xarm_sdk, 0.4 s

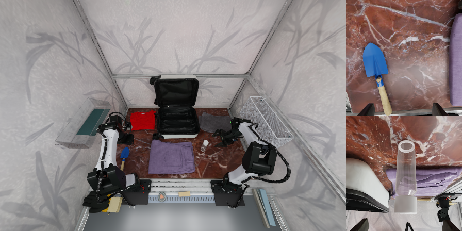R 265 -252 154, 0 65 -76, -100 -1 -1, 75. L 235 364 191, 17 -2 -99, -8 -100 0, 57. Camera -113 46 892, 64 1 -77, 1 -100 -1
right.set_servo_cartesian([265.2, -252.1, 153.5, -179.2, 40.8, -88.9])
right.set_gripper_position(688)
left.set_servo_cartesian([234.9, 364.5, 191.3, 179.9, -9.7, -4.7])
left.set_gripper_position(518)

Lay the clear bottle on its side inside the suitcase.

right.set_servo_cartesian([264.5, -235.1, 137.3, -181.2, 41.5, -91.0])
right.set_gripper_position(684)
left.set_servo_cartesian([219.8, 375.3, 169.9, 181.7, -8.6, -3.1])
left.set_gripper_position(510)
